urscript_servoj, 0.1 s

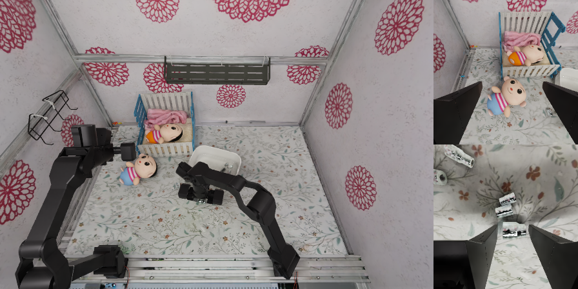R joints 50 121 89 -58 0 61, 253 -1 18, 0 0 -100, -19 -98 0, 44. L joints 0 69 75 -45 1 0, 348 303 287, 77 -1 -63, -1 -100 1, 86. Camera -126 -65 881, 63 0 -77, -1 -100 0
servoj([0.8756, 2.1041, 1.5569, -1.0156, 0.0021, 1.0686]) # right
rq_move(125) # right
servoj([-0.0011, 1.2002, 1.3057, -0.7879, 0.0135, -0.0019]) # left
rq_move(0) # left

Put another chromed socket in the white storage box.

servoj([0.8757, 2.1118, 1.5523, -1.0065, 0.0007, 1.0643]) # right
rq_move(132) # right
